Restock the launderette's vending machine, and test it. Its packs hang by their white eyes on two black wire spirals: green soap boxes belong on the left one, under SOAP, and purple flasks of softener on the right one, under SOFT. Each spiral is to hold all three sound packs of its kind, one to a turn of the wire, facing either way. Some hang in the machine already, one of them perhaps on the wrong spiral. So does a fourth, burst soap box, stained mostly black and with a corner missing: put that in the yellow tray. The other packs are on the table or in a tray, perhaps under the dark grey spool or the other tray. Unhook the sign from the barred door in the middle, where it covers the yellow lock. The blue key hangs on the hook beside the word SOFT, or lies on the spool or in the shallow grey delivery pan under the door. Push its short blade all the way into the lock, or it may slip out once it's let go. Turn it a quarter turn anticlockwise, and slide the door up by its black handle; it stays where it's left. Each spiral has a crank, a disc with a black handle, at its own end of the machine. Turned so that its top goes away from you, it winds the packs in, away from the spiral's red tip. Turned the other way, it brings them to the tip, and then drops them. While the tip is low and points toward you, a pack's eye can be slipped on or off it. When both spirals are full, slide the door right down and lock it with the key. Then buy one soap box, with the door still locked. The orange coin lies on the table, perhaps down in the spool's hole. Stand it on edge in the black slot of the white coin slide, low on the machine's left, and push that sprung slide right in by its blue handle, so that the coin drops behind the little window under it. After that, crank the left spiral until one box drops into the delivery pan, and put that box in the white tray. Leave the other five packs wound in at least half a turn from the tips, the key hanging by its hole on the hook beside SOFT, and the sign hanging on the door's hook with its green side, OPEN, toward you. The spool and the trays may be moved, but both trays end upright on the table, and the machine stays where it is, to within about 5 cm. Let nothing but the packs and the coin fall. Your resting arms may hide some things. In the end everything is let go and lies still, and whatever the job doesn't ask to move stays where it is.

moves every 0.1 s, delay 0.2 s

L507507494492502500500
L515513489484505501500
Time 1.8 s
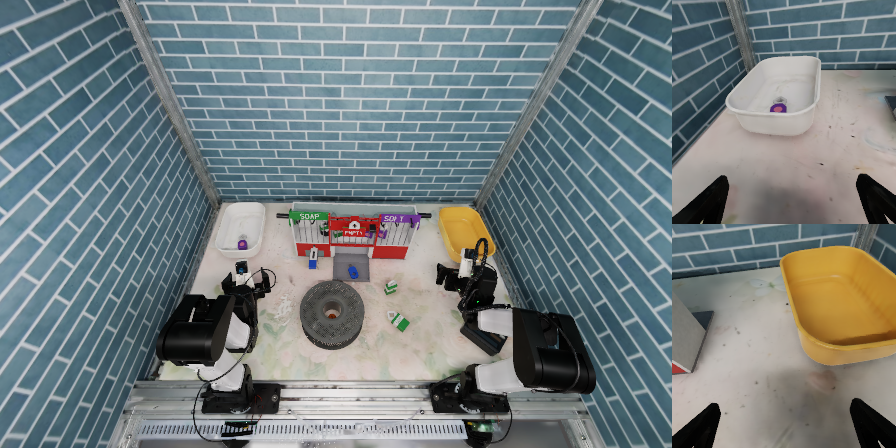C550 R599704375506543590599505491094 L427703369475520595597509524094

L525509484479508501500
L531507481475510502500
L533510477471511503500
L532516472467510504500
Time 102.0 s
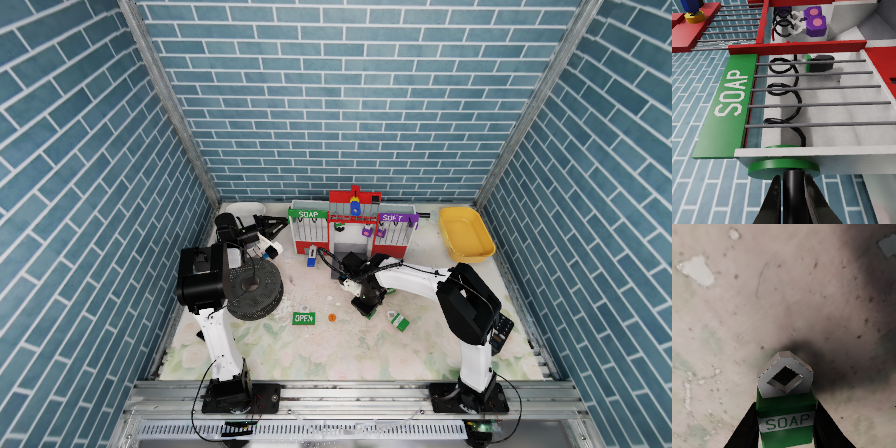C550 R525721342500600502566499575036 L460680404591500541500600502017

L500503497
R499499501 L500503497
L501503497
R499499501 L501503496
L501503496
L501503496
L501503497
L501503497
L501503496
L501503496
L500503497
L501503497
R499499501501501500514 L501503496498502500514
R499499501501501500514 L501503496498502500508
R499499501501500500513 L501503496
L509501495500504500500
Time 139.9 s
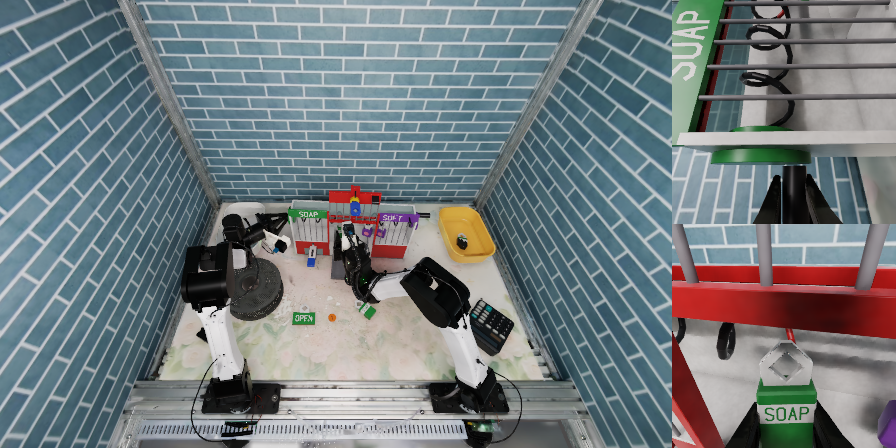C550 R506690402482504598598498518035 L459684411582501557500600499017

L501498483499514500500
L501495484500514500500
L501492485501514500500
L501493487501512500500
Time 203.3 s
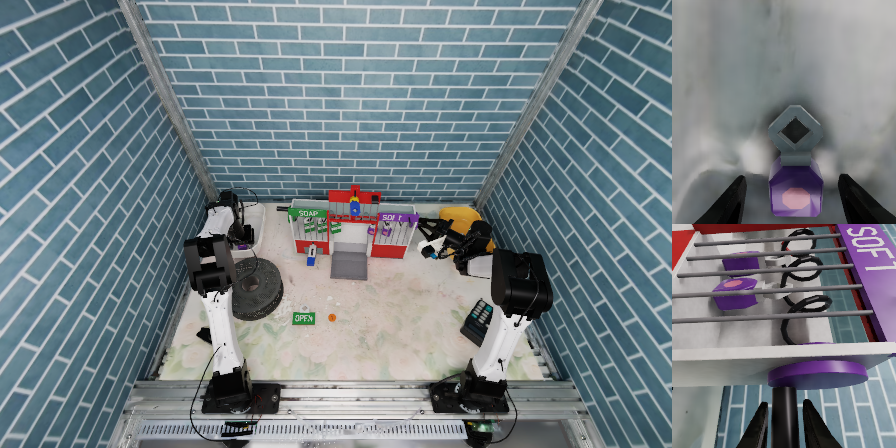C550 R571684404422503562500400504025 L411723407494598520598502519068

L501499501500500500460
L501499500500500500460
L501499500500500500467
L500499500500500500467
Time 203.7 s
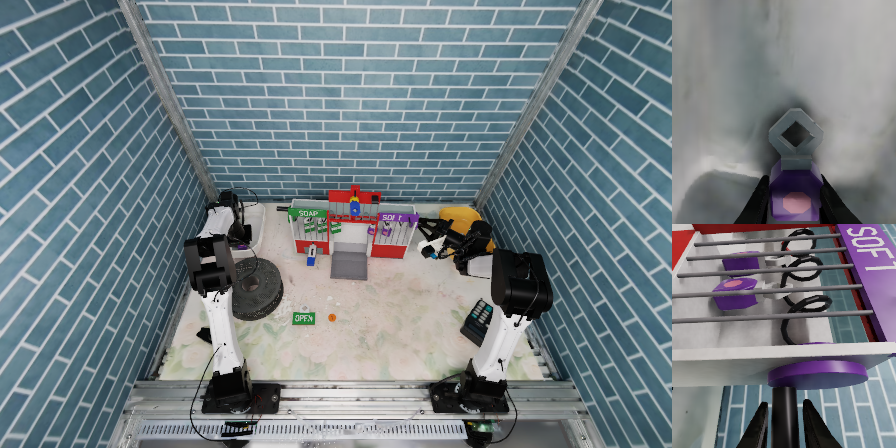C550 R571684404422503562500400504025 L411723407494598520598502518033

L501499500500500500467
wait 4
L501486497
L502473495
L502451495503500500490
L501430496505500501490
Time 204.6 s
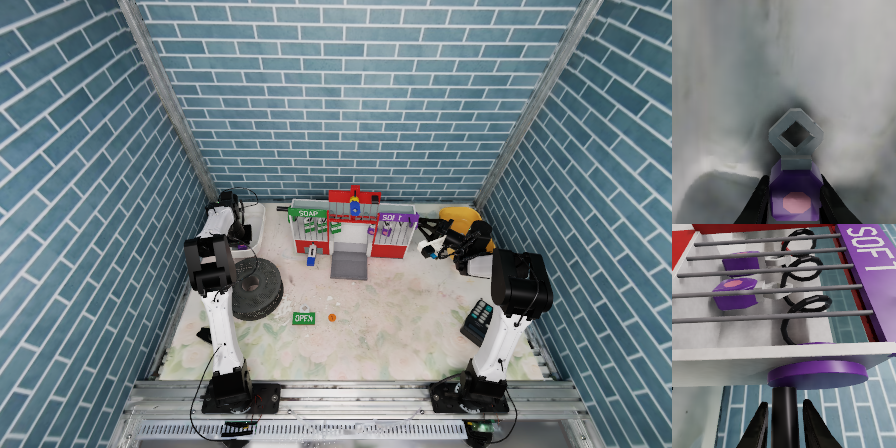C550 R571684404422503562500400504025 L411723406495598519598502518033

L501410504513500502490
L501420506513500503490
L502418507516500503490
L514436498517502502490
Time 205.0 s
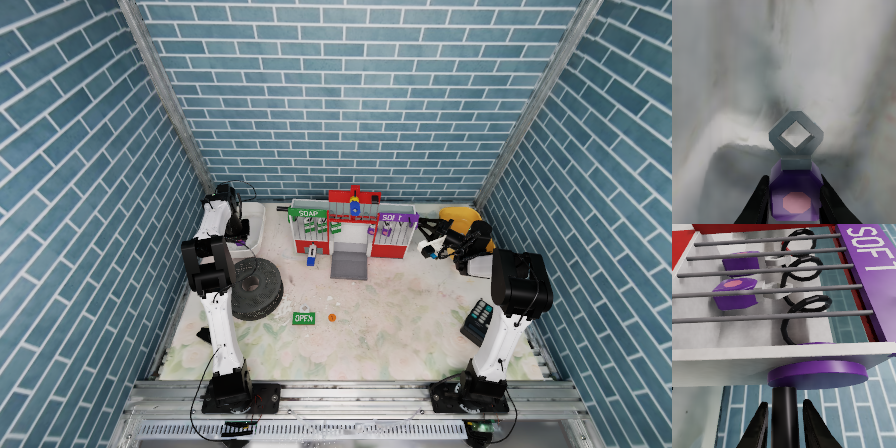C550 R571684404422503562500400504025 L411708407494597524598502518033

L526448489519504501490
L532454485520504501490
L537455491523505501490
L536457496525504500490
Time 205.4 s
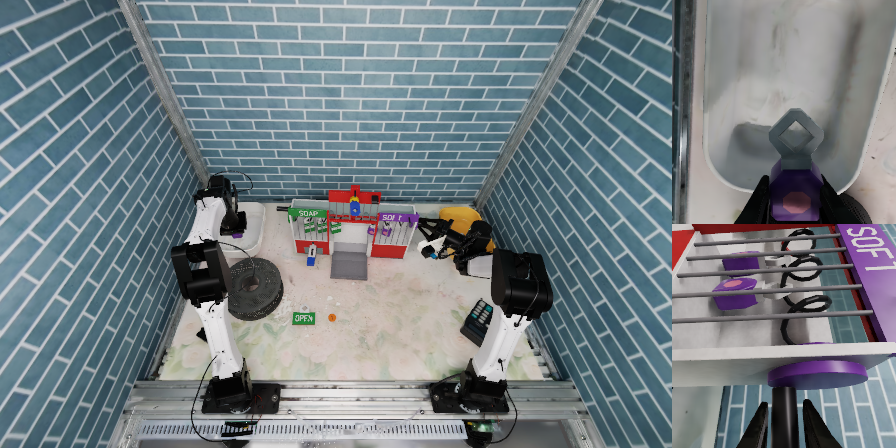C550 R571684404422503562500400504025 L416697400494595532599501516033

L534463492523503500490
L523468497519502499490
L525467499520502499490
L529467498522502499490
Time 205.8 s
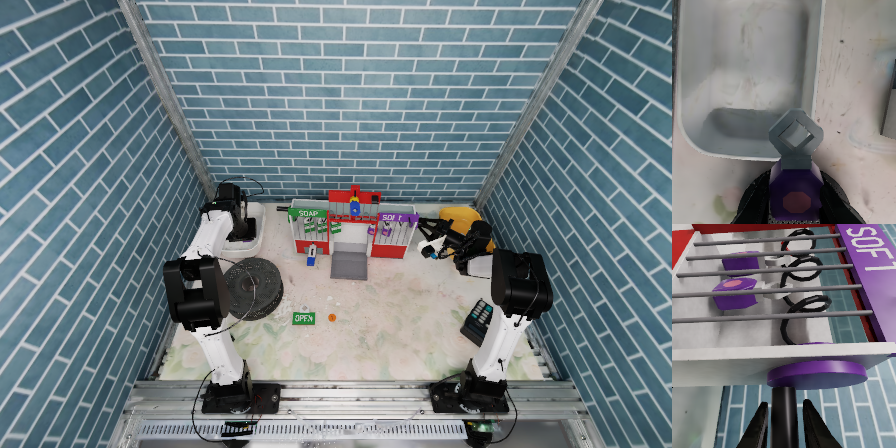C550 R571684404422503562500400504025 L427692394496589545599499510033

L536468490522502499490
L528467497520502500490
L528465501522501500490
L528468501523501500490
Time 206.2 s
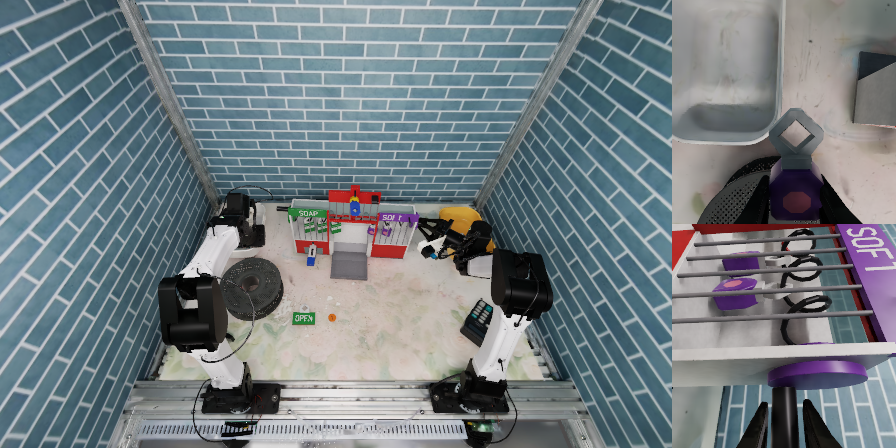C550 R571684404422503562500400504025 L438689388501584554600496505033

L533472494523501499490
L540469495525502499490
L540466499528501498490
L538467502529500498490
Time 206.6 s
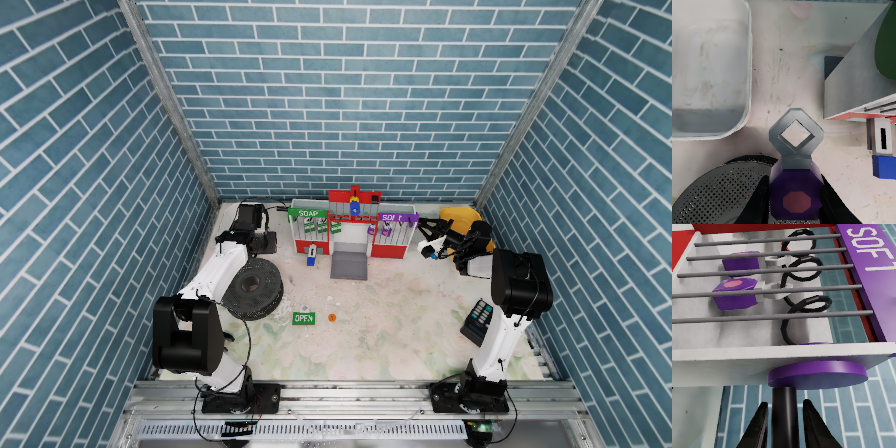C550 R571684404422503562500400504025 L448687383504577564600495499033

L538468502529499497490
L538466504529499496490
L538464504529499495490
L538463505530499494490
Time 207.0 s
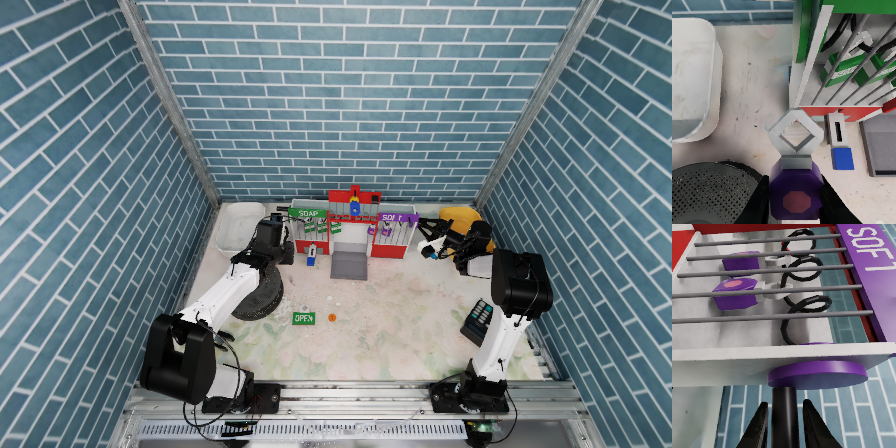C550 R571684404422503562500400504025 L463687379509565575600496492033

L539463504530499493490
L539463504530499492490
L539463505530499490490
L539465507530499489490
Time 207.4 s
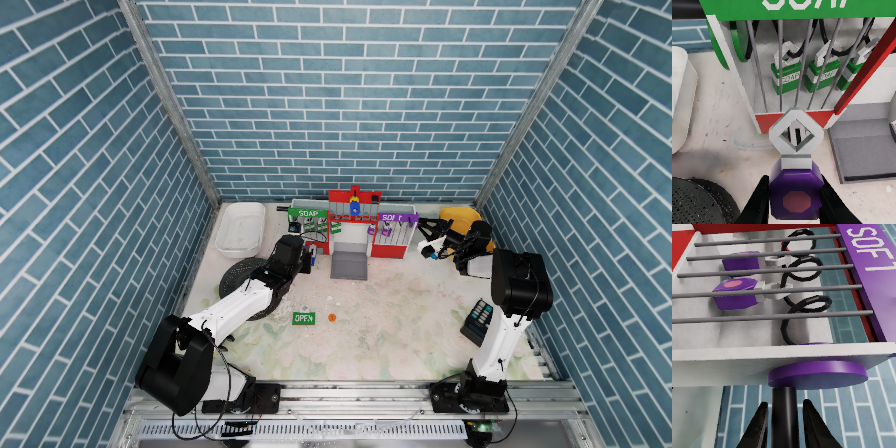C550 R571684404422503562500400504025 L479686376516549586599497484033

L539470508529499489490
L540476509528499490490
L540476510527500490490
L540475510527500490490
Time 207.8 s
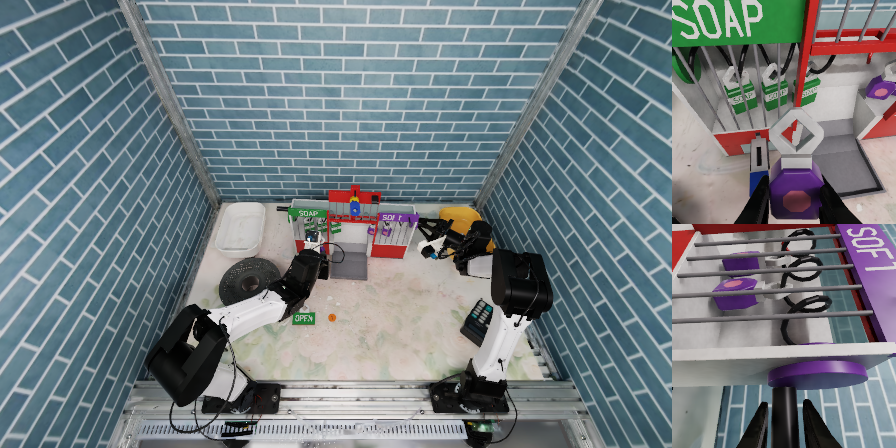C550 R571684404422503562500400504025 L493687376522533592598496478033

L538477510526501491490
L537480510525502492490
L537481511524502492490
L528473510521501491490
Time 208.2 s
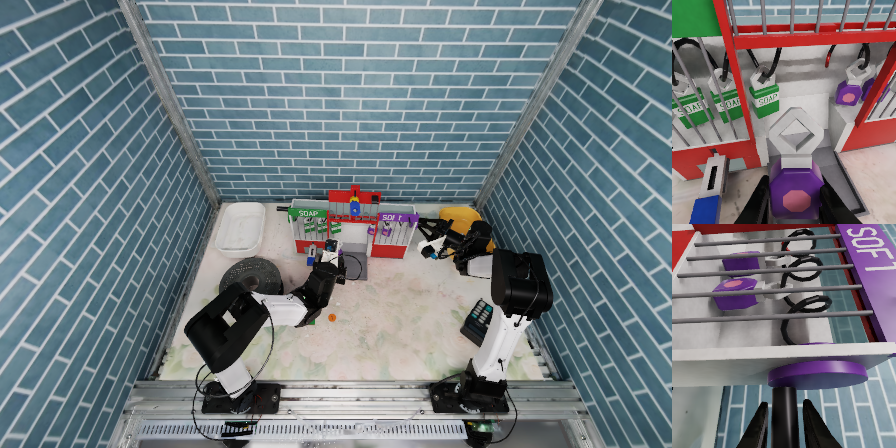C550 R571684404422503562500400504025 L504693378527522594596499473033

L526469516519501491490
L521469519517500491490
L521476522514500493490
L518484518511500495490
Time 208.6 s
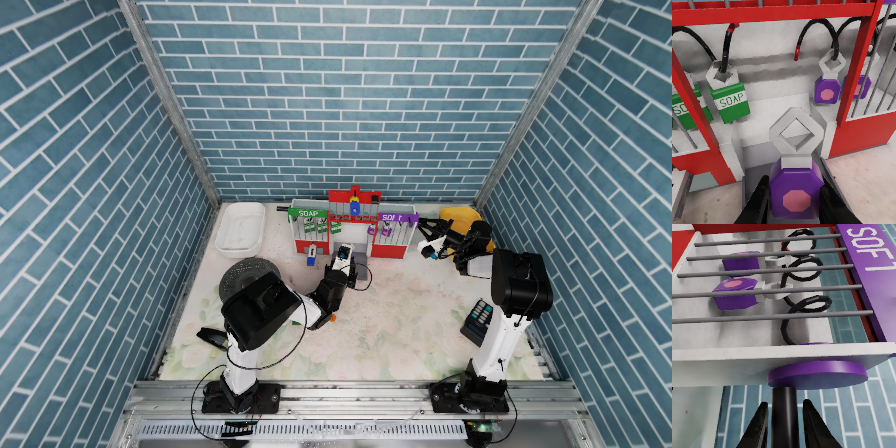C550 R571684404422503562500400504025 L514696382530511595595501469033

L512482511509501495490
L509478511509500495490
L507477512508500494490
L507478515508500494490
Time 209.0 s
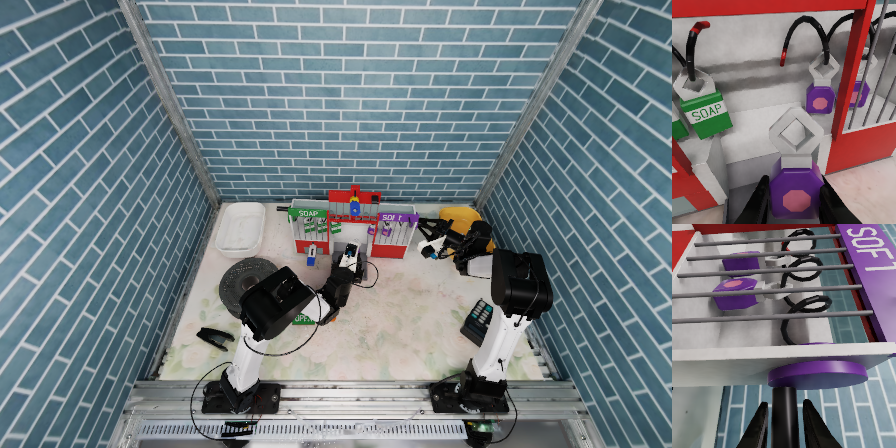C550 R571684404422503562500400504025 L517698385531510595595503469033

L505480514507500494490
L504482514506499495490
L504482513506500495490
L504483513506500495490
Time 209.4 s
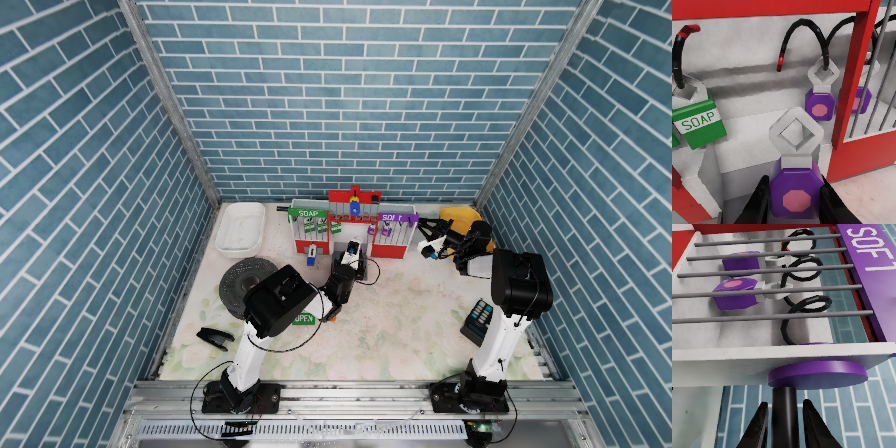C550 R571684404422503562500400504025 L518698388530508595595503469033

L503485511505500496490
L502485509505500496490
L503484506505500496490
L502483505505500496490
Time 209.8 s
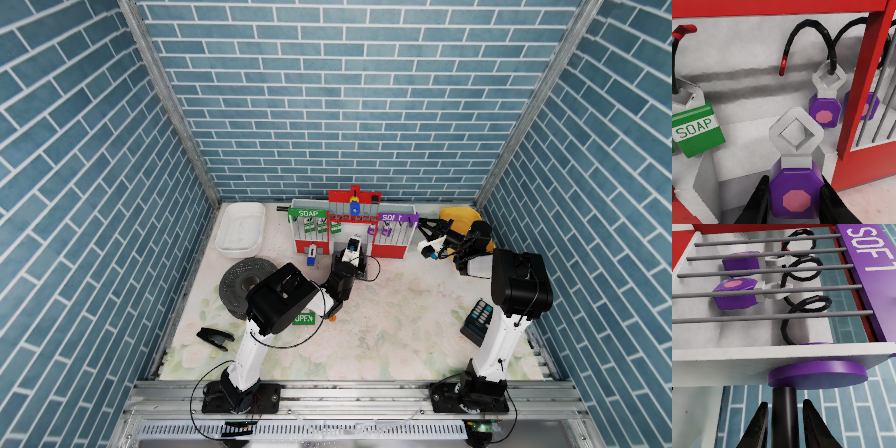C550 R571684404422503562500400504025 L519698391530507595595502470033

L502484505505500496490
L502484504505500497490
L502484504505500497490
L501485504505499497490
L500487503504499497490
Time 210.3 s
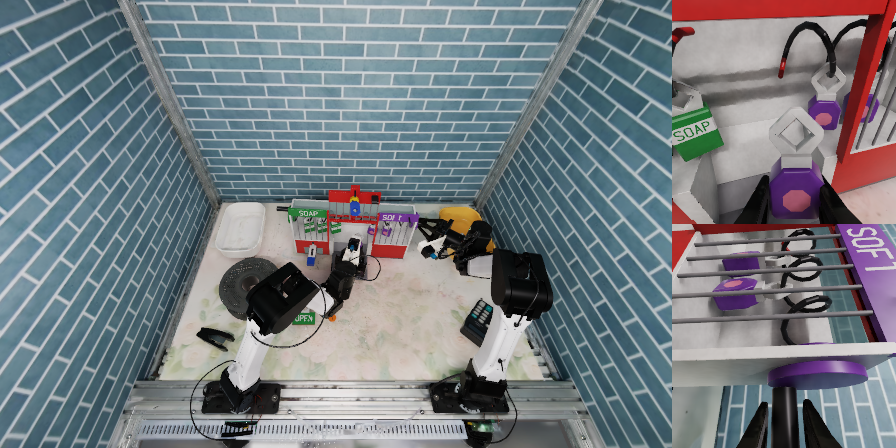C550 R571684404422503562500400504025 L519697391530507595595503470033

L500490502503500497490
L500494501
L500497500
hold
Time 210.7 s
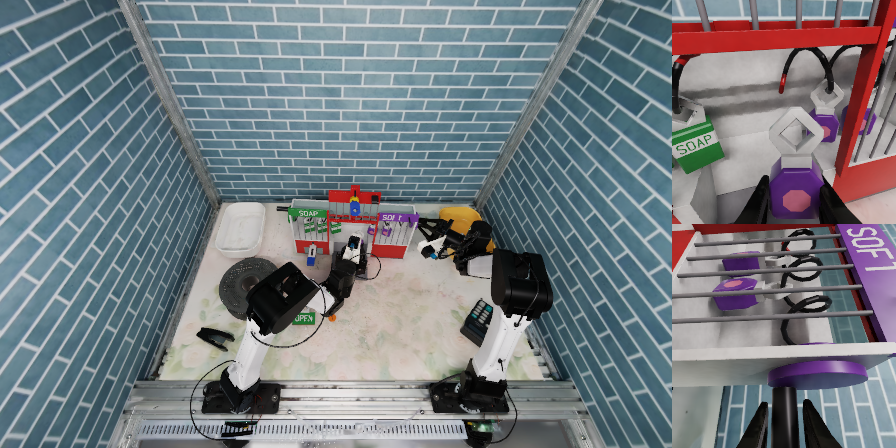C550 R571684404422503562500400504025 L519694392530503595595501470033

hold
hold
hold
L503502507
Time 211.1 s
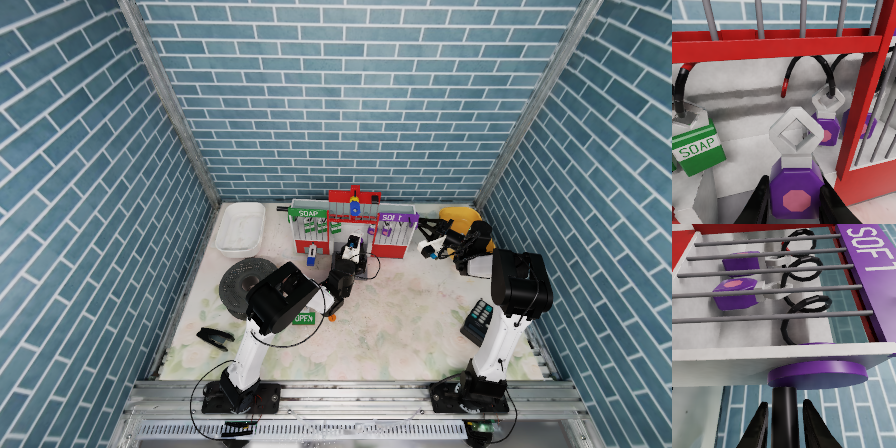C550 R571684404422503562500400504025 L519694392530502595595501470033

L505502515499499500490
L507502522
L506505524497499500490
L503507520496499501490
L502509517496500501490
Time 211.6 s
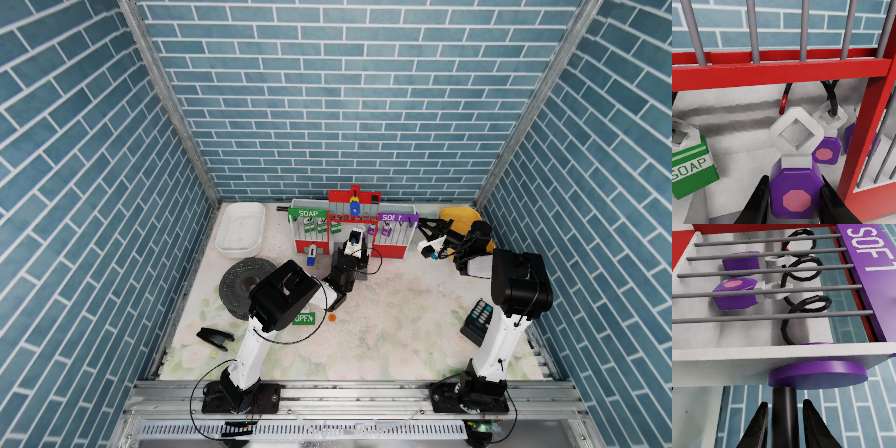C550 R571684404422503562500400504025 L522691398529498596596499471033

L501510510496500502490
L501512505496500502490
R500500500500500500486 L500512501496500502490
R500500500500500500486 L501511500496500502490
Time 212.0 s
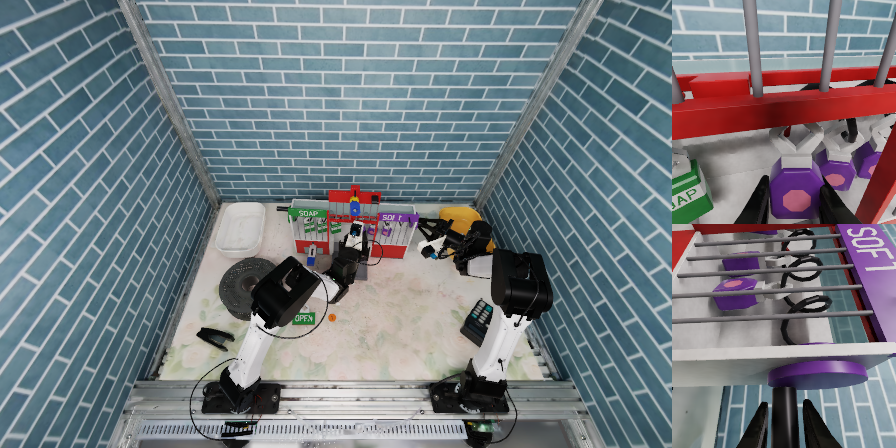C550 R571684404422503562500400504025 L522690402528498596596499472033

R500500500500500500492 L501511500496500501490
R500499500501500500494 L501510500496500501490
R500499500501500500494 L501509500497500501490
R500499500501500500495 L500506500
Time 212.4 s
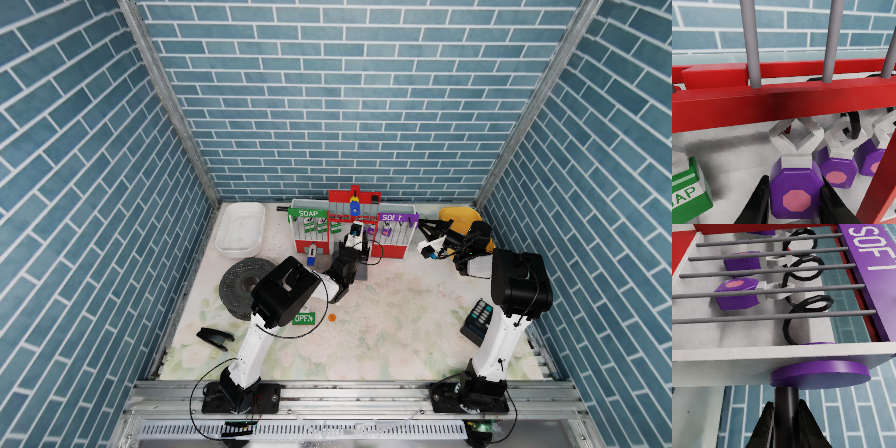C550 R571684404422503562500400504017 L522692402528500596596499472033

R500499500501500500505 L500503500
hold
R499504492499496500500
R499509484497493501500
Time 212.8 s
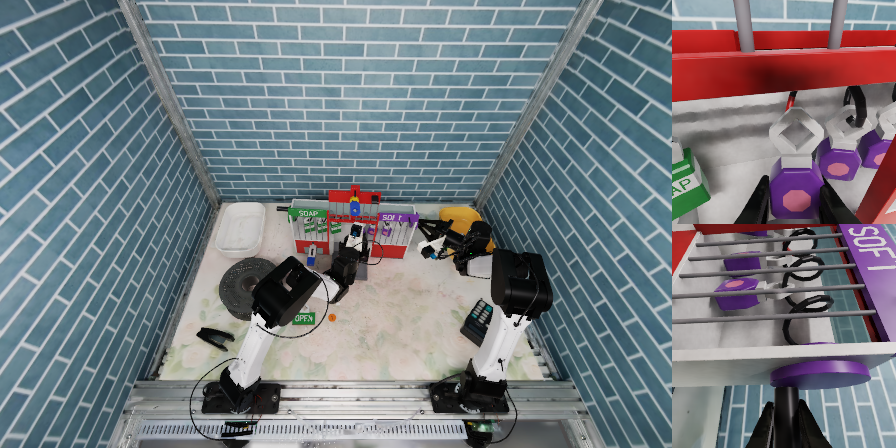C550 R571684404422503562500400504017 L522693402528503596596499472033

R497503480499487501500
R496497478501483501500
R496495481501484500500
R496492482502484500500
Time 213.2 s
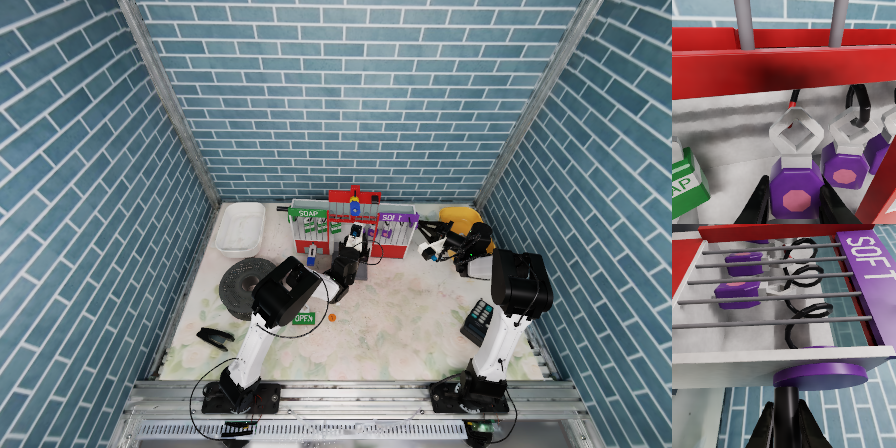C550 R571685402419502559500400504017 L522693402528503596596499472033

R496489484502484500500
R497487485503484500500
R497485487503485500500
R497484489504486500500
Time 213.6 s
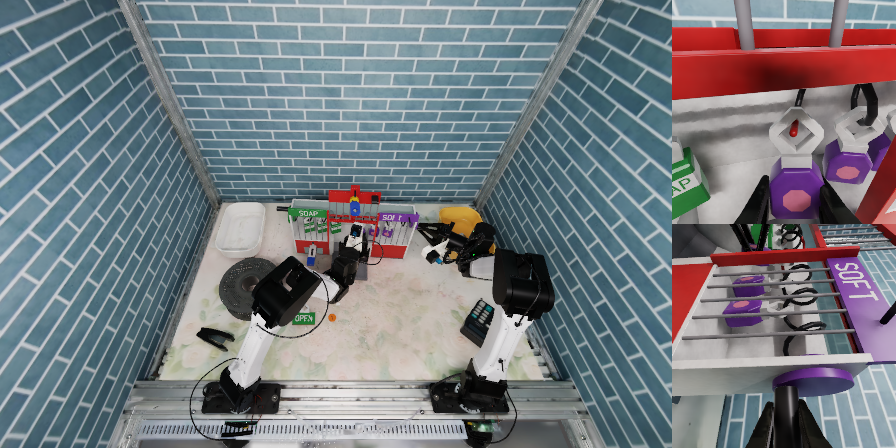C550 R570684399414501552500400503017 L522693402528503596596499472033

R497489493502490500500
R498494496501494500500
R498497498500497500500
R498497498
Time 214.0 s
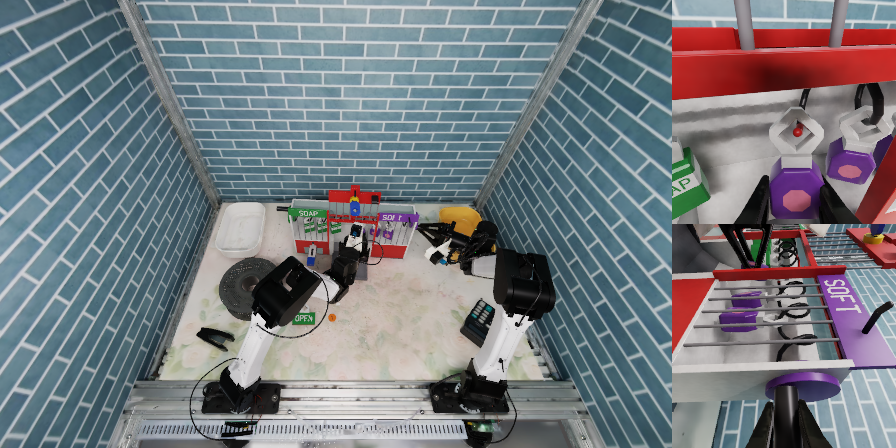C550 R570682397412500547500400502017 L522693402528503596596499472033

R498497498
R498497498
R498497498
R498497498
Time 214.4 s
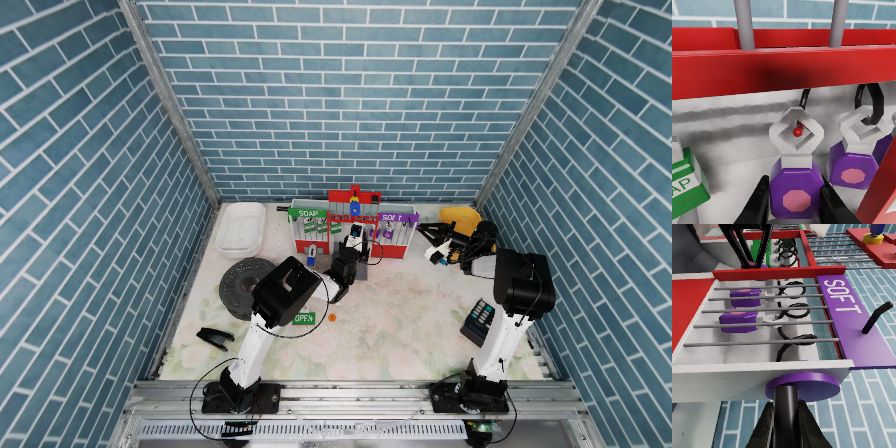C550 R570682397412500547500400501017 L522693402528503596596499472034

R499497498
R499497498
R499497499
R498497499
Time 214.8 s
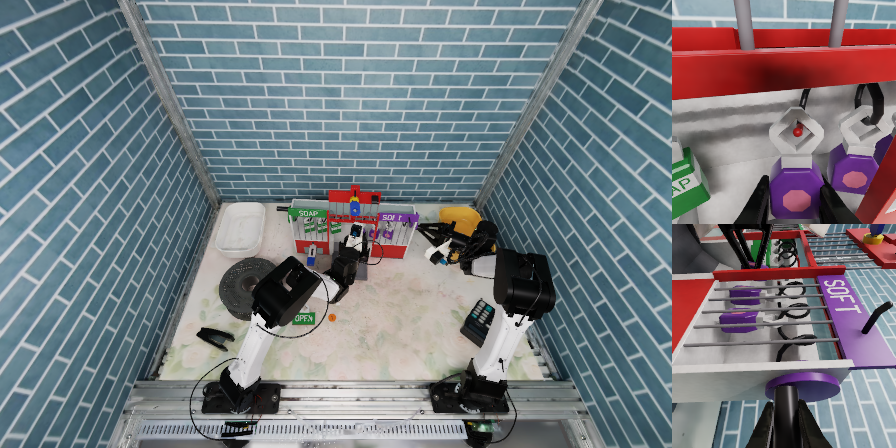C550 R570682397411500546501400502017 L522693402528503596596499472034

R499498499
hold
hold
hold
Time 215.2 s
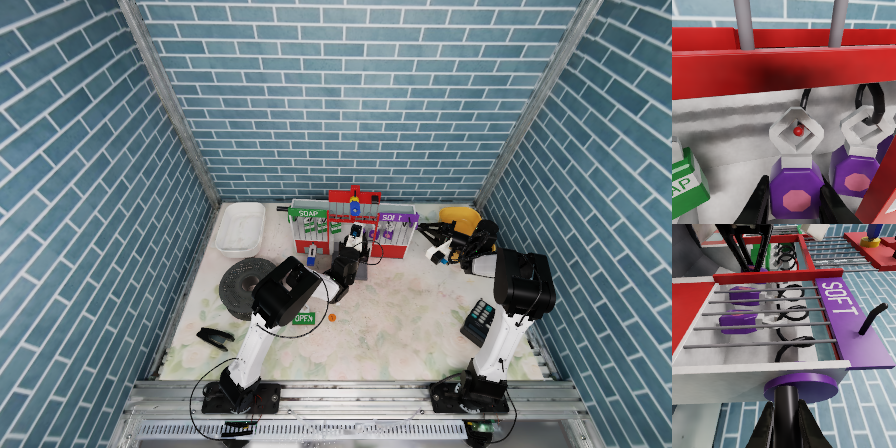C550 R570682397411500545501400502017 L522693402528503596596499472034

hold
hold
hold
hold
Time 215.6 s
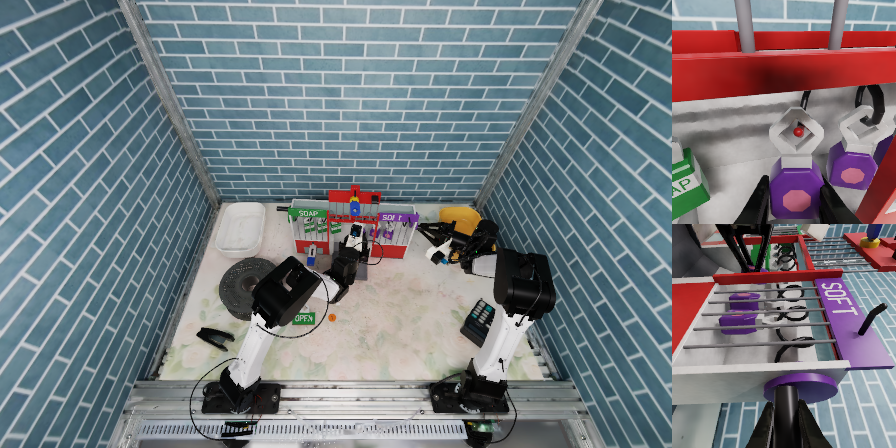C550 R570682397411500545501400502017 L522693402528502596596499472034

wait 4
L500500500500500500515
L500500500500500500515
L500500500500500500514
hold
hold
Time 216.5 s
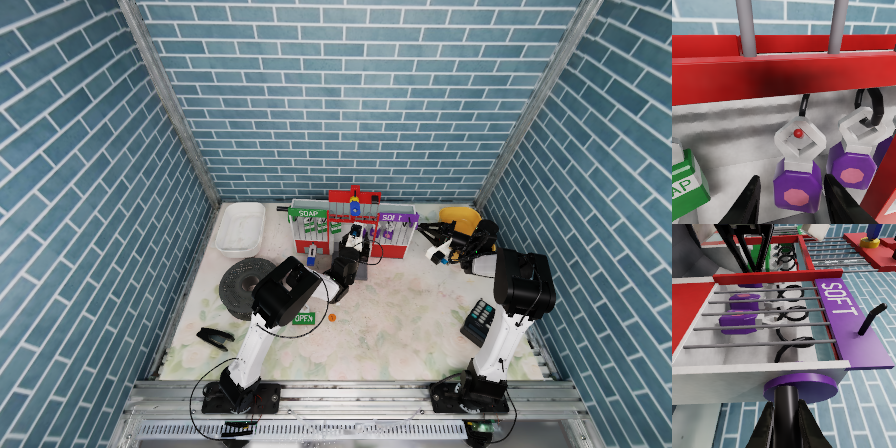C550 R570682397411500545501400502017 L522693402528502596596499472047

hold
hold
hold
hold
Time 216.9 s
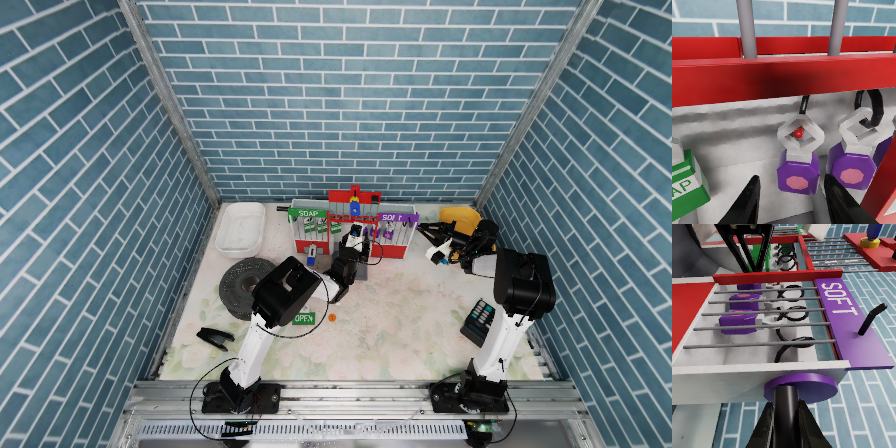C550 R570682397411500545501400502017 L522693402528502596596499472047

hold
L495498488
L489494476499498500500
L487489462498496501500
L487477456499495501500
L491469458501494500500
L497468465500491502500
L500472471497488504500
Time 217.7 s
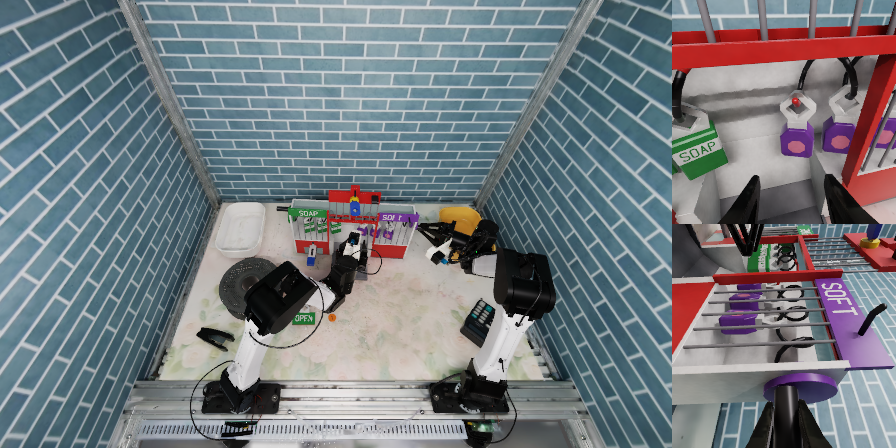C550 R570682397411500545501400502017 L520690390528504596596500472047

L503477475495488506500
R500487498503495499500 L506463476495487506490
R499476497504490499500 L506450478496486505490
R499465495506485499500 L503438481497486504494
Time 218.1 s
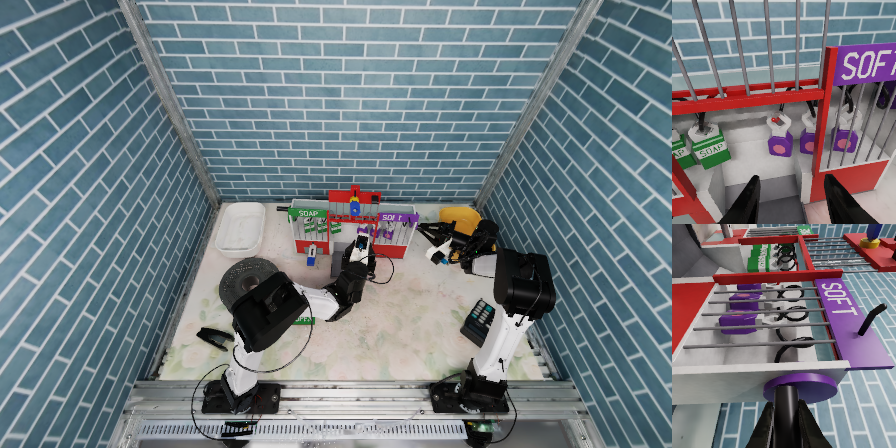C550 R570682397410500544500400502017 L524681382521505598598503479044

R498457495507483499500 L499435483497487504500
R500465498505489500500 L493446490496489505500
R498475495503491500500 L491457495495490506500
R498476495505492499500 L492466498495492506500
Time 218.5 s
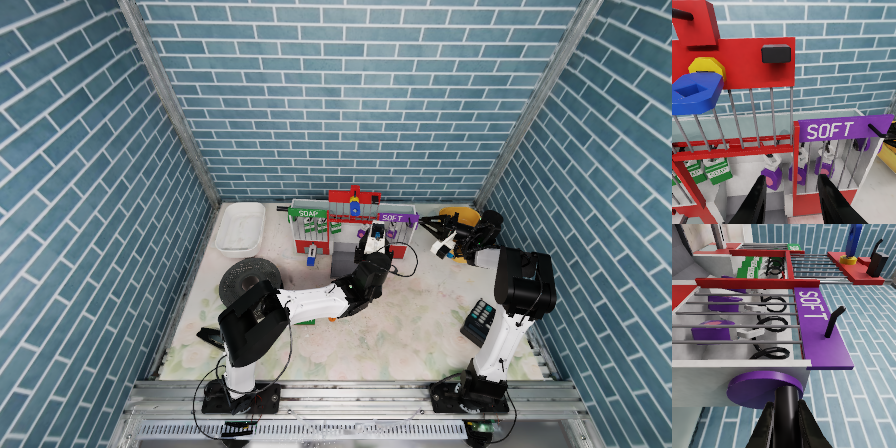C550 R570674398406499535500400498017 L530657377513503599599499487038

R498474500507496499500 L493471508496494504500
R498473504509499498500 L493472517498495502500
R499473504510499498500 L494484515499496502500
R501475510510504498500 L494500511498497503500
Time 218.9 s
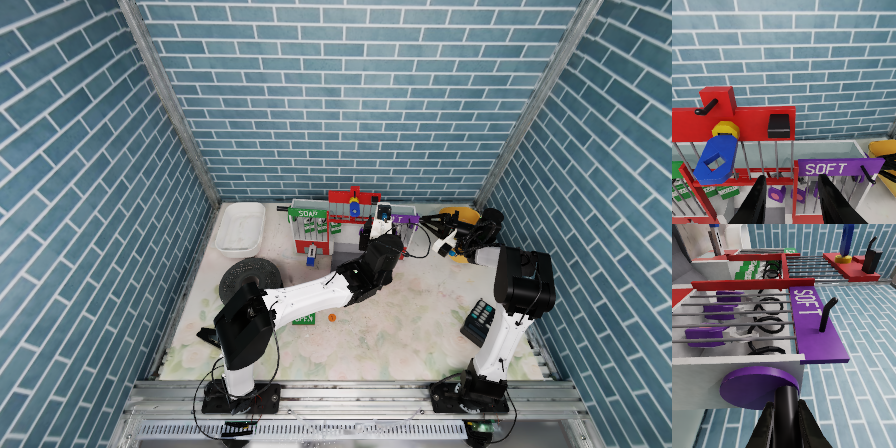C550 R570674398406499534501400500017 L530642379509503600600498491038

R501478515511509499500 L498516505496499506500
R502488520509516499500 L501520502495500507500
R502497524507521499500 L500518502496500506500
R502499521506520499500 L500516502496499506500
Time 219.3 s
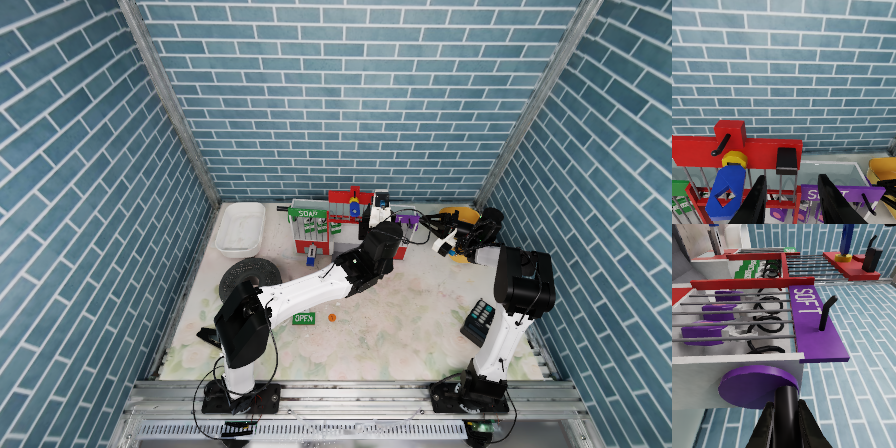C550 R571674399406499535501400499017 L529638382507502600600496493038

R502503522502521500500 L499513501497499505500
R503507523499522501500 L499510501497499503500
R503510522497522501500 L499505500
R502513519496521501500 L499502500
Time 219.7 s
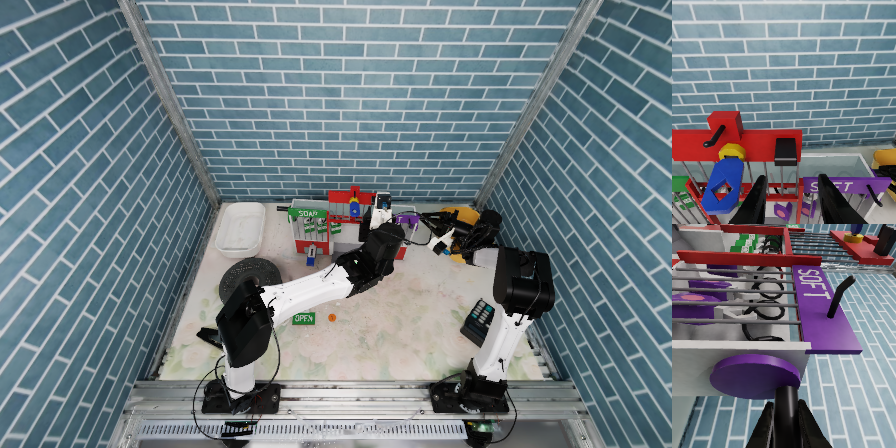C550 R571674402411498546500400494017 L529642382507505600600501493038

R502515516495518501500
R502515513495516501500
R502515511495514501500 L499498501
R501510509496510500500 L499498501
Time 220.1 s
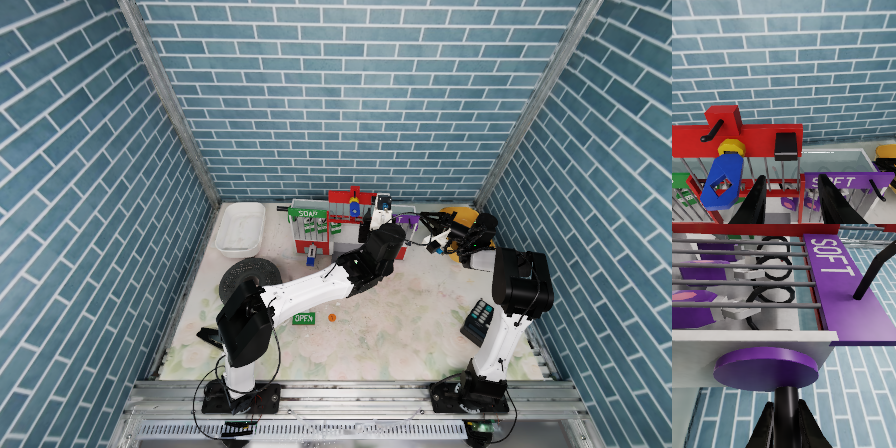C550 R571677405417498556500400496017 L529643382506506600600501494038

R501505507498507500500
R501501506499505500500
R501500506499504500500
R501500506499504500500
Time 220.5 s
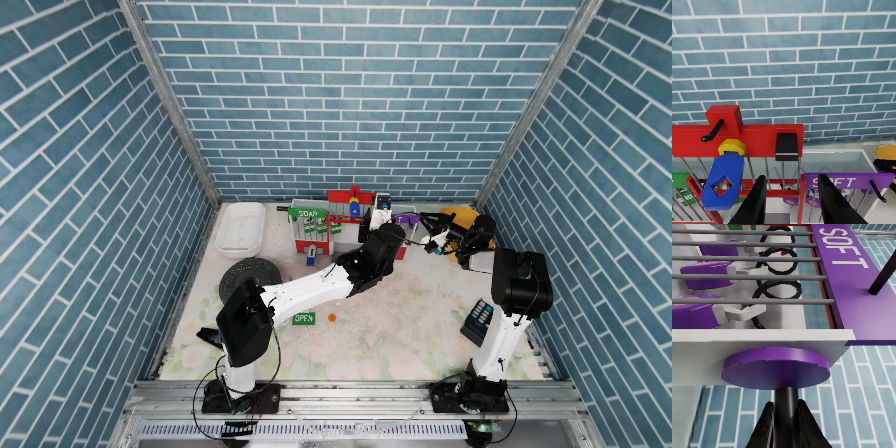C550 R571677406418498558500400496017 L529643382506506600600501494038

R501500506499504500500 L500498500
R501500506499504500500 L500498500
R501500506499504500500 L499498500
R501500506499504500500 L500498500
R501500506499504500500 L499498500
R501500506499504500500 L500498500
R501499506499504500500
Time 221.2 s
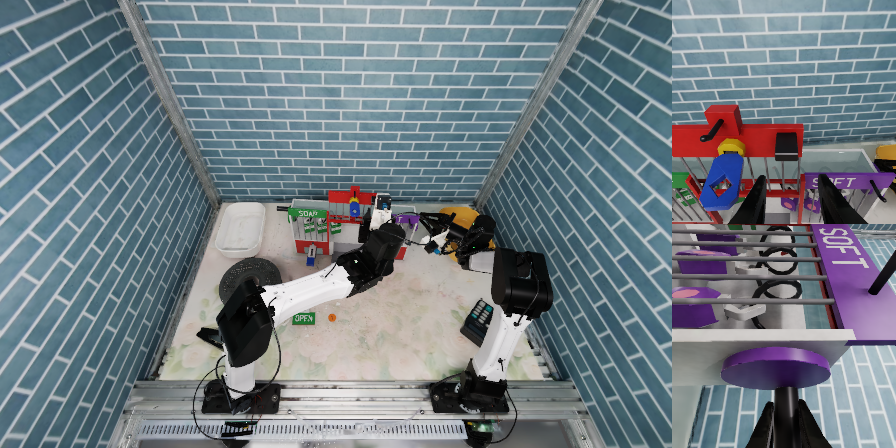C550 R571678406418498558500400497017 L529643382506506600600501494038

R501499505500504500500
R501498505500504500500
R501498505500504500500
R501498505500504500500
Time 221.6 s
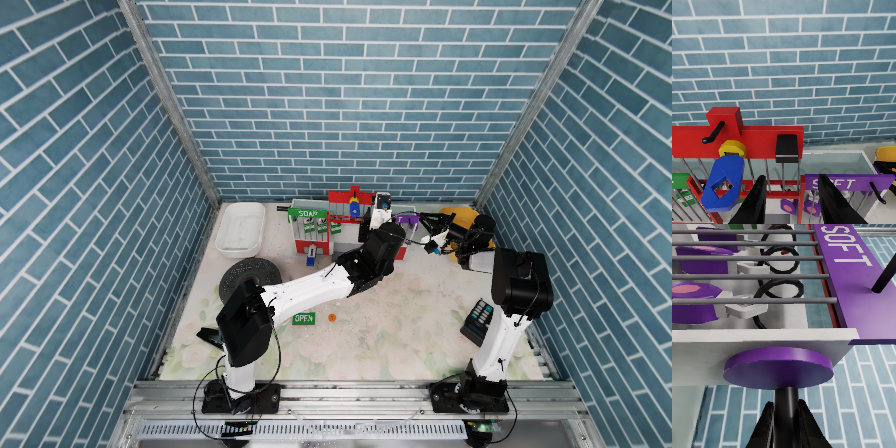C550 R571678406419499558500400498017 L529642382506506600600500494038

R501498505501503500500
R501498505501503500500
R501498505501503500500
R501498505501503500500
